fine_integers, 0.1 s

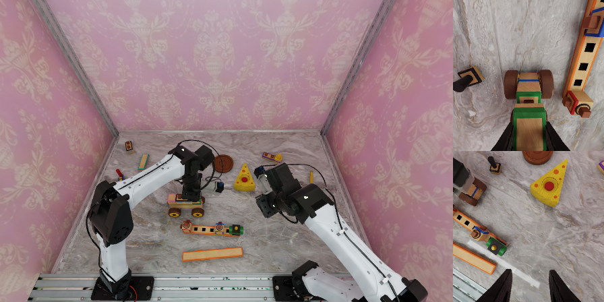R 226 -177 200, 43 25 -87, 49 -87 0, 42. L 291 75 113, 1 1 -100, -100 0 -1, 31. Camera -114 -57 872, 64 1 -77, 0 -100 -1
22568,-17741,19977,-28188,-7435,-7514,4187,29059,7478,11302,-22087,22165,8,3068

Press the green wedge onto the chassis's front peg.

22563,-17742,19967,-28179,-7432,-7527,4270,28890,7365,11301,-22083,22121,187,2002
